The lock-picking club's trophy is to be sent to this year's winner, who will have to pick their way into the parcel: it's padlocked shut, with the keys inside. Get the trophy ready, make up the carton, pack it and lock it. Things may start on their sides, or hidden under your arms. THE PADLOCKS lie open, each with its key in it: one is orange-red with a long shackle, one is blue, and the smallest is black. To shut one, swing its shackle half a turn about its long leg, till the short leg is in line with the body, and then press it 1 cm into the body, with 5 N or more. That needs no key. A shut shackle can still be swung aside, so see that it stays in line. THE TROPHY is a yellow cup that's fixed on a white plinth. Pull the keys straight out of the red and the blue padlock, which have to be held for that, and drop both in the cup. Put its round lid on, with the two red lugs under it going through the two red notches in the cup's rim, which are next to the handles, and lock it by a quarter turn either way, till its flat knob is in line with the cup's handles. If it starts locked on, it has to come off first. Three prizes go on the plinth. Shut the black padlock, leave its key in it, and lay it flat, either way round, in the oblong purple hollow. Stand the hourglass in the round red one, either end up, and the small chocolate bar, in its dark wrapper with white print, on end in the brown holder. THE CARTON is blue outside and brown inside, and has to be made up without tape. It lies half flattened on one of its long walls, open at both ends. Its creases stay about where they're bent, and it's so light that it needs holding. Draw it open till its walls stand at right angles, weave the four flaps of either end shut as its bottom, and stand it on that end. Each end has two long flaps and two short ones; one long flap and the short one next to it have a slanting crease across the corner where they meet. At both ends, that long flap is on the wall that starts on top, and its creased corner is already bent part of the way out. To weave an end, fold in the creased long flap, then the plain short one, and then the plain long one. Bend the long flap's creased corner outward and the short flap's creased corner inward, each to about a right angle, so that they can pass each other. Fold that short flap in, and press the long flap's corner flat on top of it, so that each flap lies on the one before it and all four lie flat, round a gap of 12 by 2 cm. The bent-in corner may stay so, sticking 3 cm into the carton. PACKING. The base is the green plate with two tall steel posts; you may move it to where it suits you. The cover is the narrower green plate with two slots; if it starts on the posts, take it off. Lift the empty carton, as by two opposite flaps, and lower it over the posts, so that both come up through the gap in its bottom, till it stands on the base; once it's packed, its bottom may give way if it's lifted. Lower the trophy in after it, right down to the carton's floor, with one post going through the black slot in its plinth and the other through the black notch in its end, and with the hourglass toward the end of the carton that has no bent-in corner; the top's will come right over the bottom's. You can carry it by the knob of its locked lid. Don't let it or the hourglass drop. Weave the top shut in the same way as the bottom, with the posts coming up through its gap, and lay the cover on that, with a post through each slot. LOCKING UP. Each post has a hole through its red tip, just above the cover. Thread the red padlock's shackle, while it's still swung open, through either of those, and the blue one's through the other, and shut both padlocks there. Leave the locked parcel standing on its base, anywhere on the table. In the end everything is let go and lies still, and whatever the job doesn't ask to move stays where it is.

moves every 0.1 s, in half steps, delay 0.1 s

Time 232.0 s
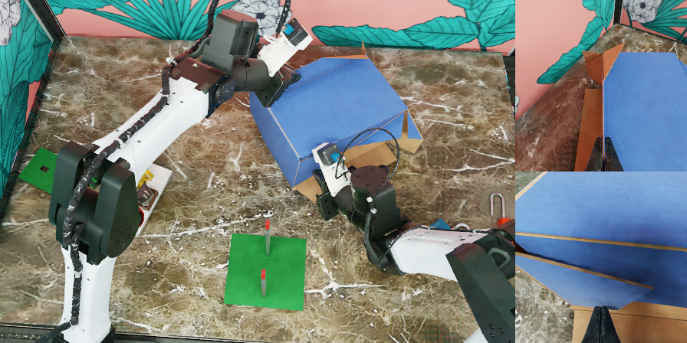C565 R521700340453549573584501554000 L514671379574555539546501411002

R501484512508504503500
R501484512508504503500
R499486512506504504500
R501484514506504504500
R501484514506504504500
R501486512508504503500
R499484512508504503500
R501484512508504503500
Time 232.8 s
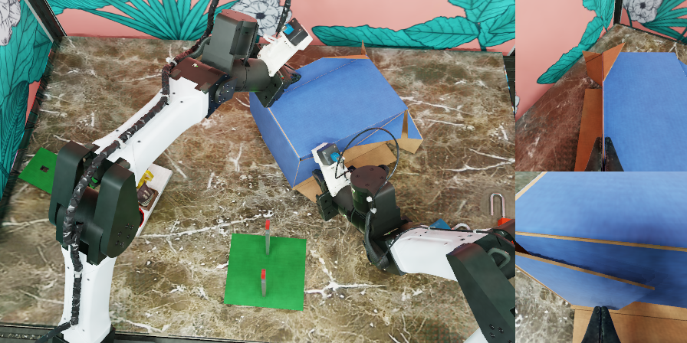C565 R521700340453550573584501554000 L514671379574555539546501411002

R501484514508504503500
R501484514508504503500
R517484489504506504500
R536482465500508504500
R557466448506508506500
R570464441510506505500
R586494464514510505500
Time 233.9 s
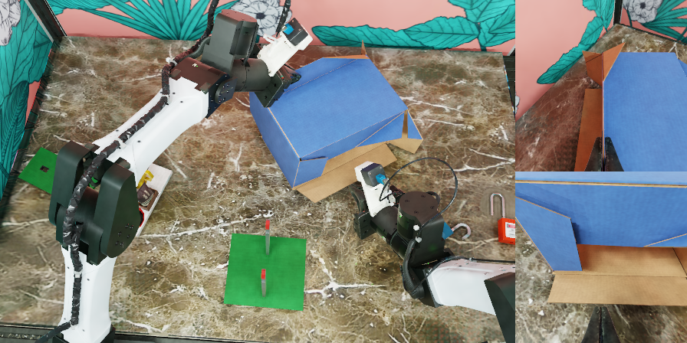C565 R539702332457546578588502547000 L514671379574555539546501411002

R504578536492510497500
R482498553504506500500
R476446566510506501500
R480456558506506502500
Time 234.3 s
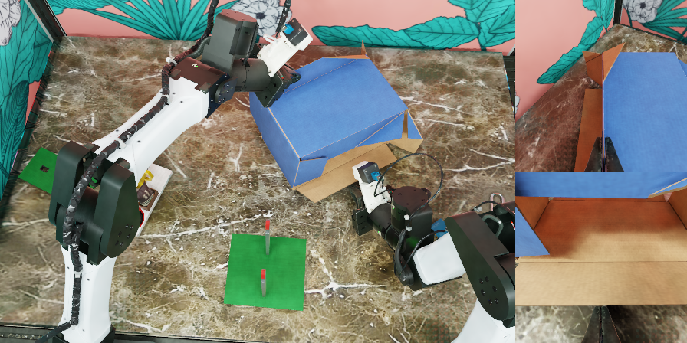C565 R540712338460550576589502546000 L514671379574555539546501411002

R476472560502506502500
R478490554502506502500
R483500543500506504500
R492508525500506502500
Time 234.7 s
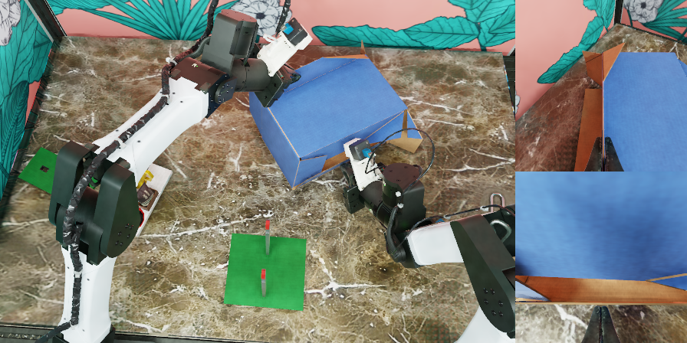C565 R536705347458547578588501547000 L514672379574555539547501412002

R497508516500506504500
R515502481496506502500
R529496450494504500500
R549476428488500505500
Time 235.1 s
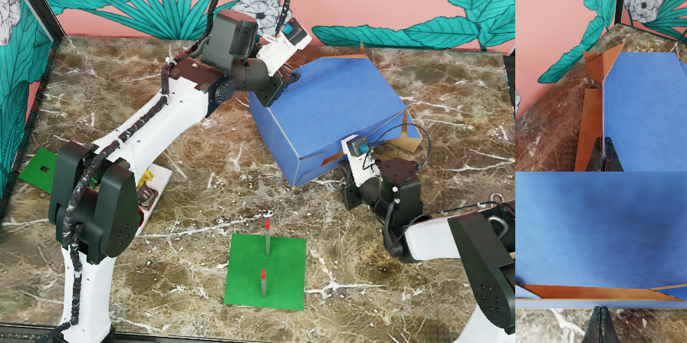C565 R535705347458548577588501547000 L514672379573555539547501412002

R563456420485496509500
R581446428481498515500
R583456422475496518500
R582470414467494520500
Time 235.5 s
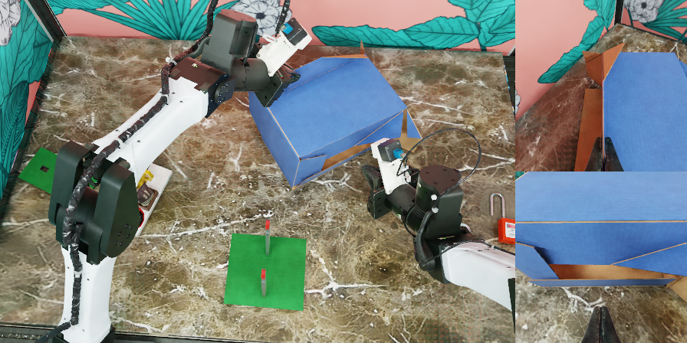C565 R546691339456545577588506547000 L514672379573555539547501412002

R580480408463490523500
R578478412462490529500
R575466423464490533500
R578464439465492541500
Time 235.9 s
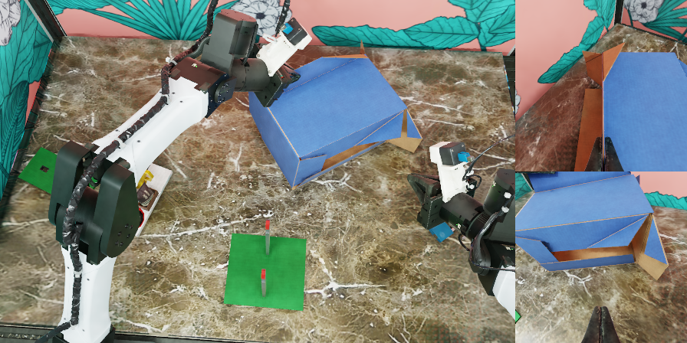C565 R564681329453548574588519543000 L514672379573555539547501412002

R583468448463494545500
R591488488465496544500
R598502523471496540500
R569542567476496534500
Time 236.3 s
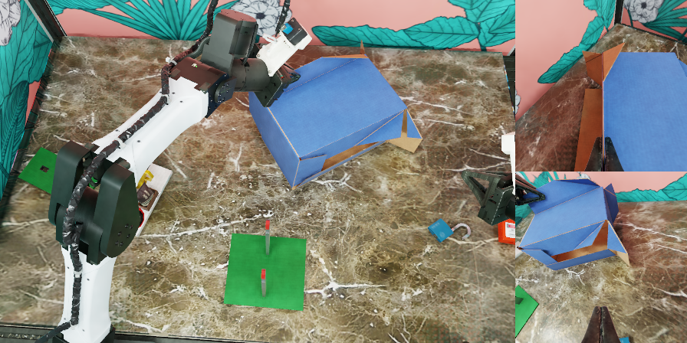C565 R584672328449548571585537537000 L514672379573555539547501412002

R545570595482498527500
R501590602484498525500
R481592610488500527500
R469590606488504525500
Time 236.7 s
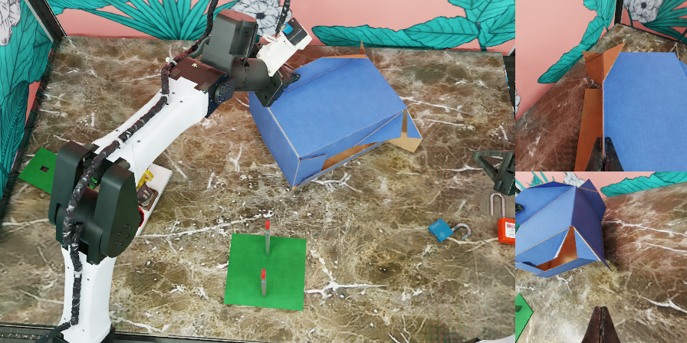C565 R592682342442549565579551533000 L514672379573555539547501412002

R467590604488506525500
R468588592486508523500
R467586580483508521500
R478562556485508517500
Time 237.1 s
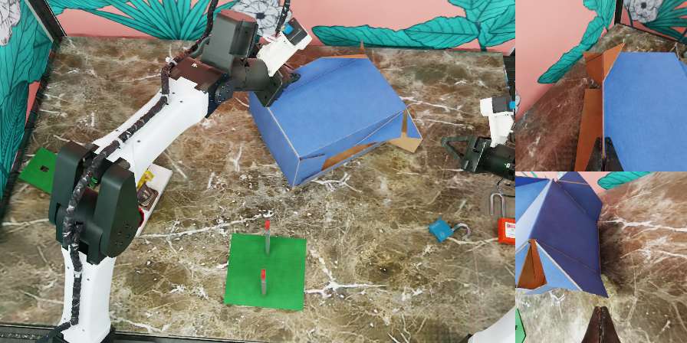C565 R585695356435546561572562530000 L514672379574555539547501412002

R488540537489508511500
R499526518490508507500
R503524510490506503500
R504530504490506503500
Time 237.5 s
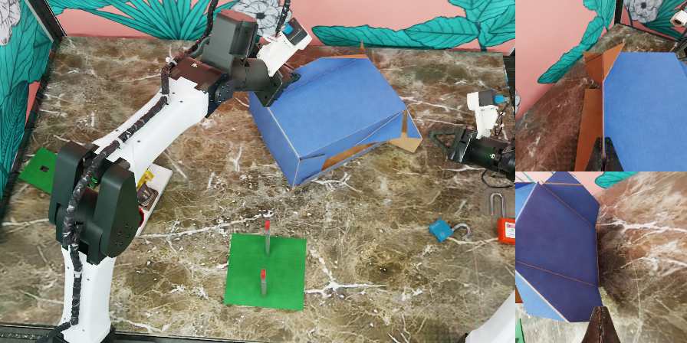C565 R582698362434544561569567527000 L514671379574555539547501412002

R504532502490504501500
R502534500490504503500
R502534500490504501500
R502534498490504501500
R502536498490504501500
R502534498490504503500
R502534498490504503500
R502534498490504503500
R500534498490504501500
R502534498490504501500
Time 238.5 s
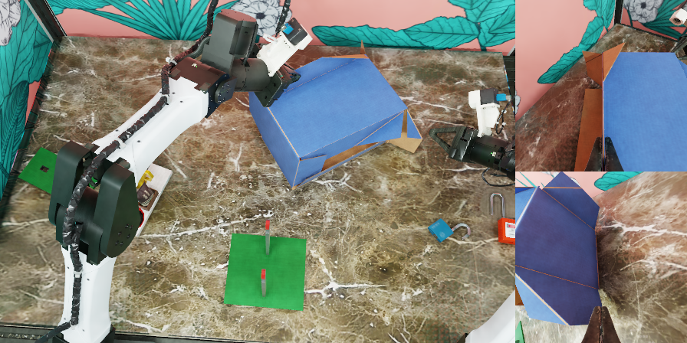C565 R582698362434544561569567526000 L514671379574555539547501412002

R500530498492504501500
R500526498494502500500
R500526498494502500500
R500526498494502500500
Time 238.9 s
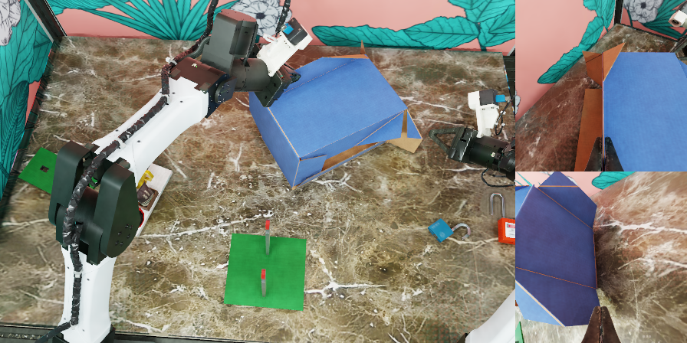C565 R582699362435545561569568525000 L514671379574555539547501411002

R500526498494502500500
R500524498494502500500
R500524498494502500500
R500524498494502500500
R500524498494502500500
R500524498494502500500
R500522498
R500514498
R498506498
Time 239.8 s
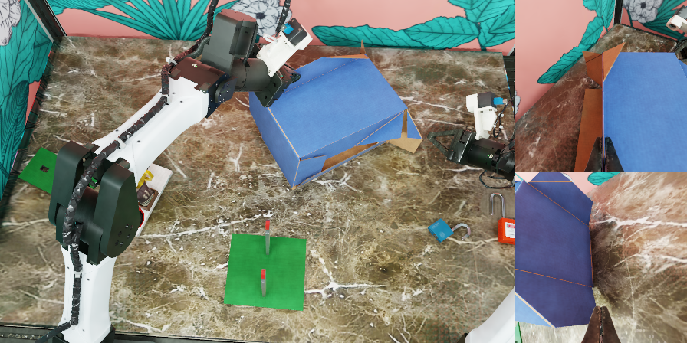C565 R582701362435546560569568523000 L514671379574555539547501411002

hold
R498502498
R498502498
R498504498
R498504498
R498504498
R498502498
R498502498
R498504498
R489508519504500498500
R481512541508502493500 L500502498
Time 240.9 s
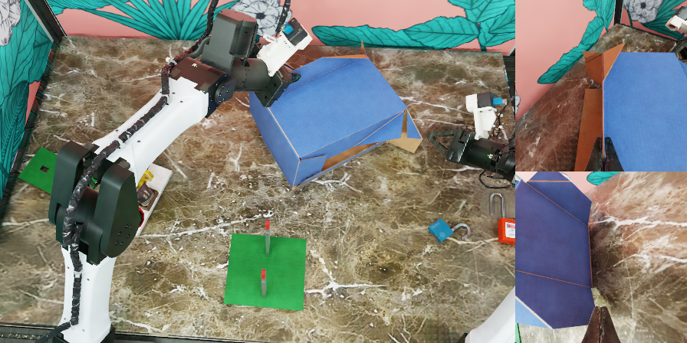C565 R582702362435546561570568523000 L514671379574555539546501411002

R466502524511502491500
R458486501514504493500
R464476474516510495500 L500502500
R469466460518516495500 L500500500
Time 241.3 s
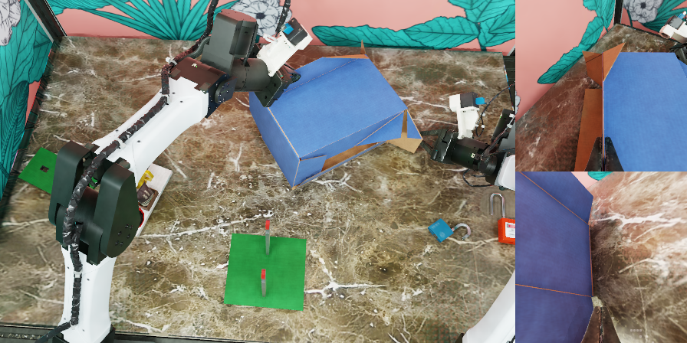C565 R576706363436547561571566524000 L514671379574555539546501411002

R468454472522520497500
R461452485524522496500
R450456501520522501500 L502500496498502498498
R445460512516524503500 L503498492498504498498
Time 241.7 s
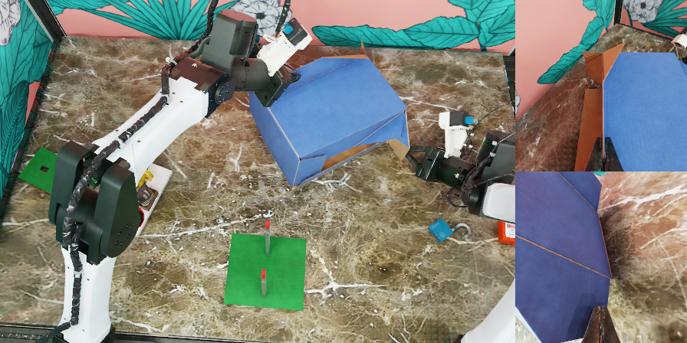C565 R568705356441546567573565520000 L514671379574555539546501411002

R446474530511524507500 L509500485496506498498
R449488544505522510500 L515502479494508498498
R461492543503516508500 L514502477494508498498
R470498536501510508500 L514502477494508498498
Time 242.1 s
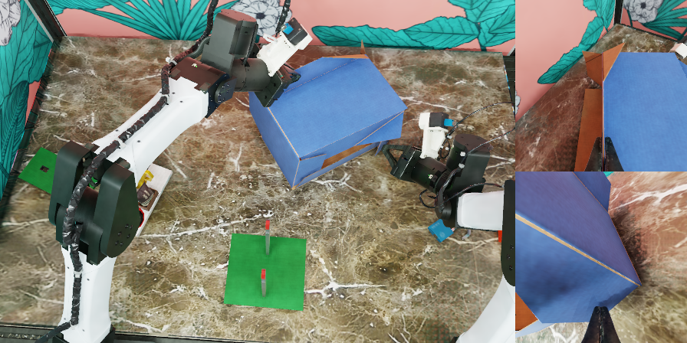C565 R558706358446544571573567514000 L514671379574555539546501411002

R482490525502504506500 L514502477494508498498
R489482519504502504500 L515502479494508498498
R508464493508498503500 L505500492498504500498
R524448468510496501500 L496498504500498500498
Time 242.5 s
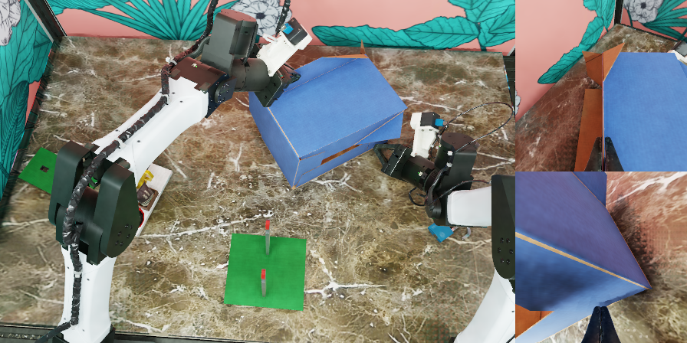C565 R556708359446546571571570509000 L514671379574555539547501411003

R536438435506496500500 L498500502
R544432411502496496500
R533420403503494488500 L500500500
R517416401501490482500
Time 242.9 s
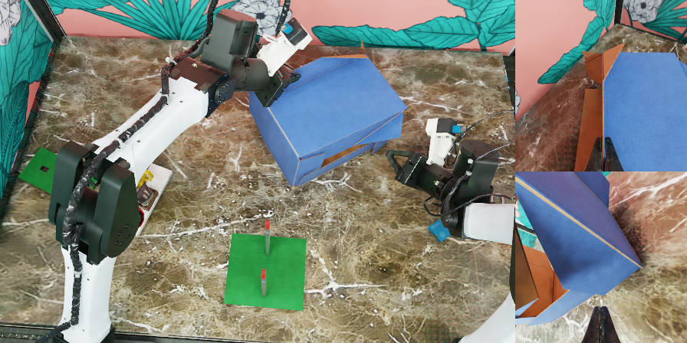C565 R561700351447545572572569509000 L514671379574555539547501411003

R505414395500486478500
R504418389498486474500
R504426387498486468500
R502434388497484462500
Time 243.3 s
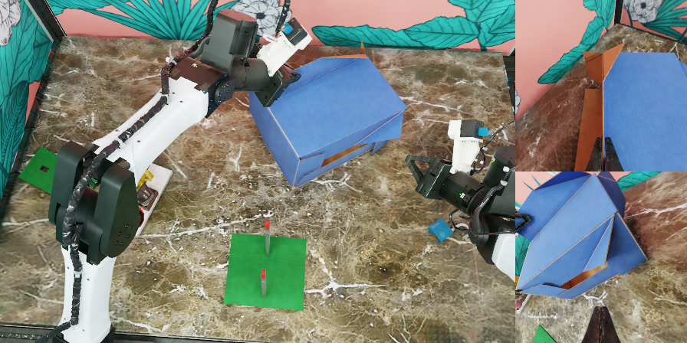C565 R563681338449546573578560517000 L514671379574555539547501411003

R507432425508482443500
R516422465519482429500
R511444541533482424500
R502472594539482423500
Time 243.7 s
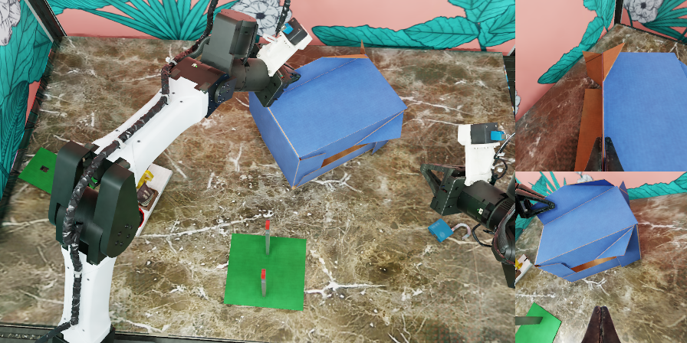C565 R563666329456551574589536528000 L514671379574555539547501412003

R494518621534484436500
R495530631532488446500
R488522619532490464500
R476504614534488476500
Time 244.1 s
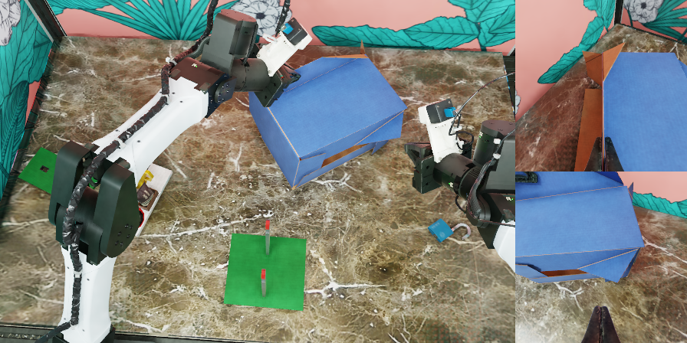C565 R560676343462559571591509541000 L514671379574555539547501412003

R496506584533492488500
R518518557530498496500 L500500498500502500498
R533522542530502502500 L503500492498504498498
R537532536530502506500 L505502488496506498498
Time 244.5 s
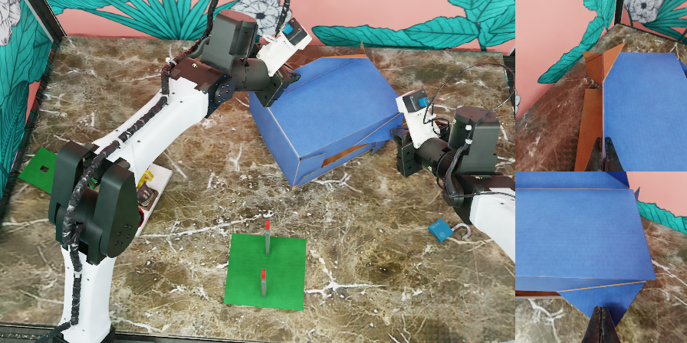C565 R558684354462556574589500545000 L514672379574555539547501412003

R513526547526500506500 L511502479494508498498
R490510561524498506500 L518504473492512499498
R480494556518496505500 L516502475494512498498
R481486547512498503500 L516502475494510498498
